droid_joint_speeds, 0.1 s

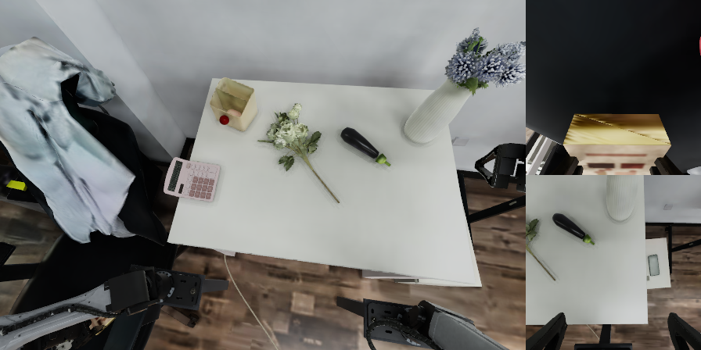R joints -14 77 99 -84 -6 -11, 273 -357 314, 48 0 -88, -2 -100 -1, 93. L joints 118 161 87 -27 4 -23, -156 621 -248, 15 -14 -98, 62 78 -2, 57. Camera 52 -2 716, 38 12 -92, 13 -99 -7

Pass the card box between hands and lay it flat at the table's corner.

[0.00, 0.00, 0.00, 0.00, 0.00, 0.00, 0.00, -0.20, -0.59, -0.25, -0.66, 0.26, -0.79, 0.43]
